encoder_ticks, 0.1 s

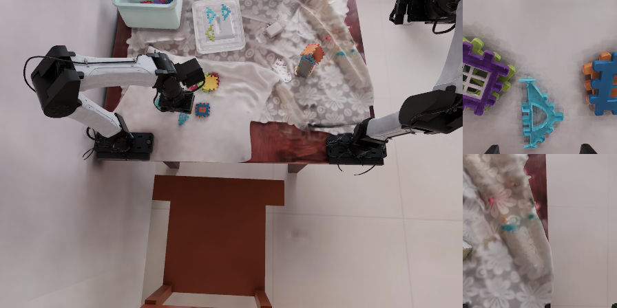R joints -12 78 98 -83 -5 -12, 280 -447 302, 46 -1 -89, 1 -100 2, 95. L joints -61 84 49 -55 1 -54, 109 203 48, -2 0 -100, -13 -99 0, 54. Camera -272 11 917, 26 2 -97, 3 -100 -1
1910,2933,3164,1101,1993,1911,95,1357,3002,2602,1418,2057,1439,54

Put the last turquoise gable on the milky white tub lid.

1910,2933,3164,1101,1993,1911,95,1349,3009,2586,1443,2052,1427,54
